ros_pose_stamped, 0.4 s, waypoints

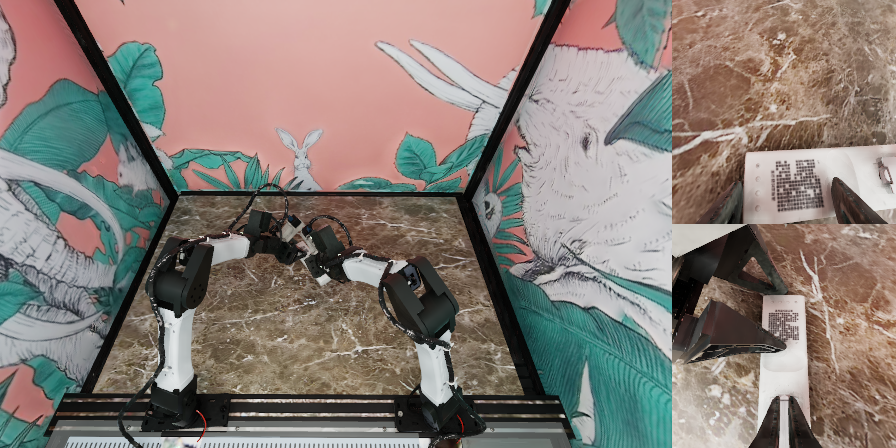R 411 12 55, 52 39 -76, 61 -80 0, 8. L 472 70 27, 34 -68 -65, -80 -57 17, 64. Camera -119 -57 880, 63 0 -77, 1 -100 0
right_pose: {position: {x: 0.4112, y: 0.0119, z: 0.0550}, orientation: {x: -0.889, y: -0.300, z: -0.328, w: 0.109}}
right_gripper: {position: 0.0076}
left_pose: {position: {x: 0.4719, y: 0.0699, z: 0.0268}, orientation: {x: 0.823, y: -0.385, z: 0.329, w: 0.258}}
left_gripper: {position: 0.0643}

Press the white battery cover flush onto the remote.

right_pose: {position: {x: 0.4025, y: 0.0065, z: 0.0312}, orientation: {x: -0.900, y: -0.307, z: -0.294, w: 0.099}}
right_gripper: {position: 0.0071}
left_gripper: {position: 0.0635}
